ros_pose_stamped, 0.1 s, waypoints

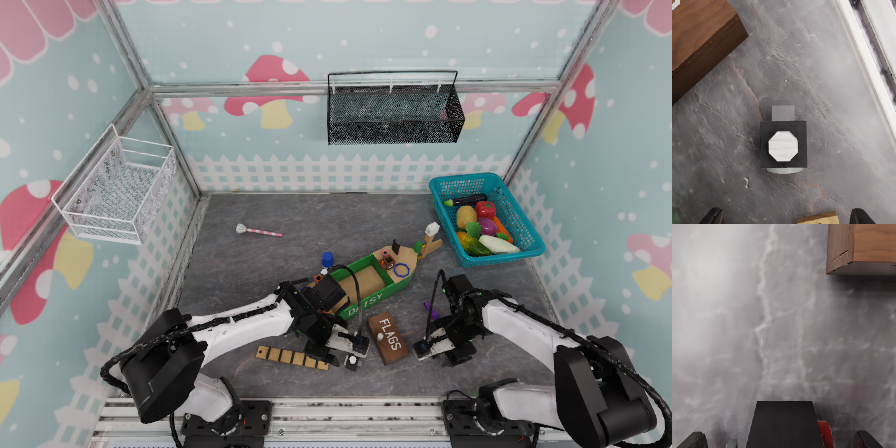R 150 -219 26, -9 25 -97, 93 36 0, 67. L 133 41 77, -16 -45 -88, -92 38 -3, 57. Camera -118 47 886, 63 0 -78, 0 -100 0
right_pose: {position: {x: 0.1501, y: -0.2186, z: 0.0261}, orientation: {x: -0.559, y: -0.819, z: -0.077, w: 0.108}}
right_gripper: {position: 0.0667}
left_pose: {position: {x: 0.1332, y: 0.0411, z: 0.0769}, orientation: {x: 0.535, y: -0.809, z: 0.146, w: 0.195}}
left_gripper: {position: 0.0566}

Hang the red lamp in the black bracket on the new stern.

right_pose: {position: {x: 0.1496, y: -0.2190, z: 0.0268}, orientation: {x: -0.557, y: -0.821, z: -0.071, w: 0.104}}
right_gripper: {position: 0.0247}
left_pose: {position: {x: 0.1332, y: 0.0411, z: 0.0767}, orientation: {x: 0.537, y: -0.808, z: 0.147, w: 0.196}}
